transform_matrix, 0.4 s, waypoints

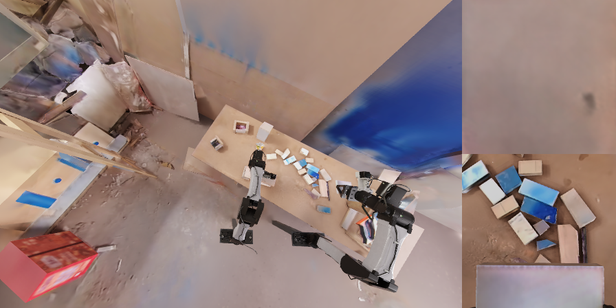R 304 -325 287, 48 1 -88, -8 -100 -5, 77. L 384 89 78, -10 -33 -94, -96 27 1, 76. Camera 215 279 1058, 31 1 -95, 4 -100 1
right matrix: 0.872 -0.082 0.482 0.304 -0.096 -0.995 0.006 -0.325 0.479 -0.052 -0.876 0.287; gripper: 0.077
left matrix: -0.256 -0.961 -0.100 0.384 -0.905 0.275 -0.326 0.089 0.340 0.007 -0.940 0.078; gripper: 0.076

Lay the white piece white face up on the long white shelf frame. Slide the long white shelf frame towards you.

right matrix: 0.869 -0.086 0.487 0.305 -0.098 -0.995 -0.001 -0.325 0.484 -0.047 -0.874 0.287; gripper: 0.036
left matrix: -0.256 -0.961 -0.100 0.384 -0.905 0.275 -0.326 0.089 0.341 0.007 -0.940 0.078; gripper: 0.092
